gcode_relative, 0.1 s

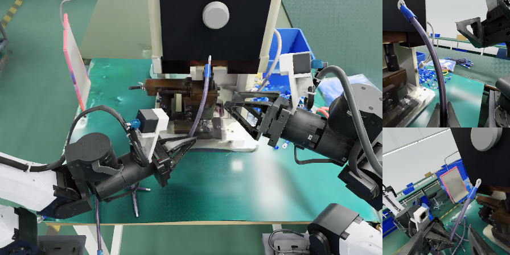R 148 -106 328, 48 88 5, 80 -41 -43, 55. L 151 -24 224, 50 -87 5, -87 -50 6, 7. Camera -252 -15 708, 67 -2 -74, -2 -100 2

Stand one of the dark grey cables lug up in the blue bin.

T1 G91 G1 X0.9 Y1.3 Z1.2 A-0.2 B-0.1 C-0.1 S54.5
T2 G91 G1 X1.5 Y-2.1 Z3.0 A-0.4 B-1.1 C-0.4 S0.0
